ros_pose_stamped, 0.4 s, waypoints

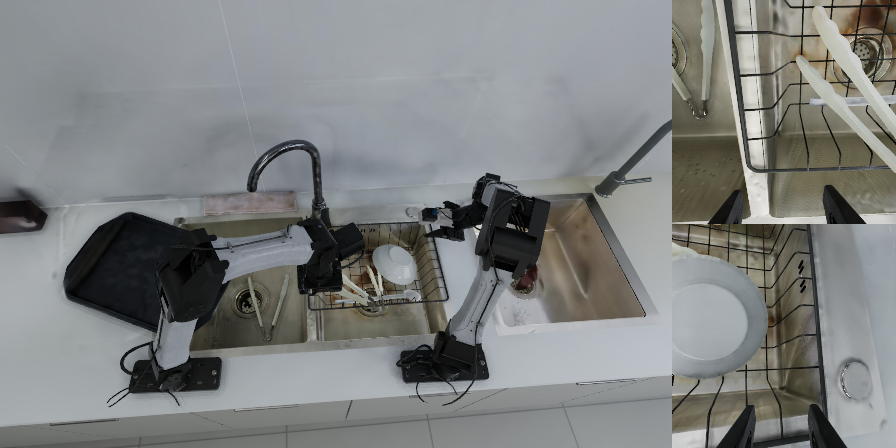R 363 -330 47, 20 62 -76, 97 -2 24, 36. L 183 -24 65, 0 0 -100, 5 -100 0, 53. Camera -187 -38 942, 54 -3 -84, -4 -100 1
right_pose: {position: {x: 0.3628, y: -0.3303, z: 0.0468}, orientation: {x: -0.640, y: -0.685, z: -0.315, w: 0.148}}
right_gripper: {position: 0.0358}
left_pose: {position: {x: 0.1829, y: -0.0244, z: 0.0652}, orientation: {x: 1.000, y: 0.024, z: 0.002, w: 0.001}}
left_gripper: {position: 0.0530}

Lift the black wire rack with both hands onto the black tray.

right_pose: {position: {x: 0.3628, y: -0.3305, z: 0.0467}, orientation: {x: -0.640, y: -0.685, z: -0.314, w: 0.148}}
right_gripper: {position: 0.0350}
left_pose: {position: {x: 0.1772, y: -0.0606, z: 0.0393}, orientation: {x: 1.000, y: 0.018, z: -0.006, w: -0.005}}
left_gripper: {position: 0.0538}
